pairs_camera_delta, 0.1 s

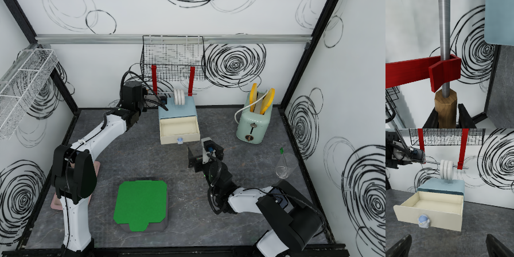R 31 69 863, -31 -71 63, 95 -23 20, 89. L -219 -157 955, -3 -51 86, -8 86 50, 22. Camera 895, 1 -63 -77

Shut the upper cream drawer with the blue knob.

R: position x=-5 y=+2 z=+4 rotation rx=-1.1 ry=+0.4 rz=+0.3 grip=-34 | L: position x=-1 y=+2 z=+2 rotation rx=-0.1 ry=-0.1 rz=+0.1 grip=+39
